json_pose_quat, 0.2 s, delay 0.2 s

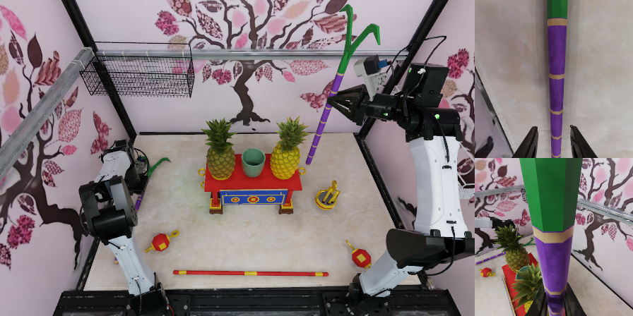R 396 -191 494, 56 80 -21, 82 -57 -1, 17. L 380 453 56, 3 13 -99, -8 -99 -13, 34. Camera -118 65 880, 63 -1 -77, -1 -100 0
{"right": {"position": [0.396, -0.191, 0.494], "rotation": [0.293, -0.692, -0.357, -0.555], "gripper": 0.017}, "left": {"position": [0.380, 0.453, 0.056], "rotation": [0.064, -0.997, 0.042, -0.010], "gripper": 0.034}}

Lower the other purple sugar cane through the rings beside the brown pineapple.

{"right": {"gripper": 0.000}, "left": {"position": [0.376, 0.451, 0.052], "rotation": [0.060, -0.997, 0.038, 0.003], "gripper": 0.033}}
